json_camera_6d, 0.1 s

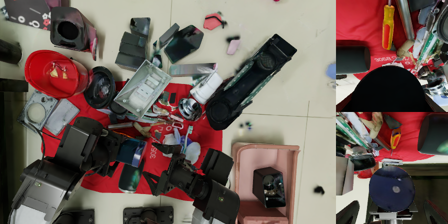R -50 140 527, -82 -30 49, -30 95 10, 91. L -145 110 547, 36 0 93, 29 -95 -11, 74. Camera 693, 9 7 -99
{"right": {"position": [-0.050, 0.140, 0.527], "rotation": [0.495, 0.066, 0.866, -0.296, 0.950, 0.096], "gripper": 0.091}, "left": {"position": [-0.145, 0.110, 0.547], "rotation": [-0.887, -0.312, 0.339, 0.292, -0.950, -0.111], "gripper": 0.074}}

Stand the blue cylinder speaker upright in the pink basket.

{"right": {"position": [-0.061, 0.143, 0.534], "rotation": [0.512, 0.065, 0.856, -0.282, 0.954, 0.096], "gripper": 0.092}, "left": {"position": [-0.145, 0.110, 0.547], "rotation": [-0.887, -0.313, 0.339, 0.293, -0.950, -0.109], "gripper": 0.055}}
